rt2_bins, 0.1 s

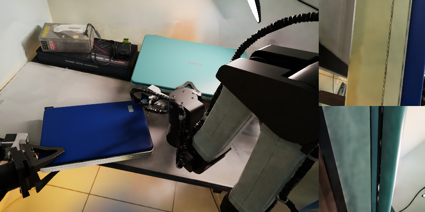R 347 -212 105, 90 -40 -14, 13 -5 99, 28. L 220 133 33, 40 -88 -23, 20 -16 97, 47. Camera -64 5 538, 62 -22 -75, -20 -97 11

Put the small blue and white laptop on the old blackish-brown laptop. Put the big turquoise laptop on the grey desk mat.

0 128 127 130 130 125 126 255 129 128 132 128 121 126 224
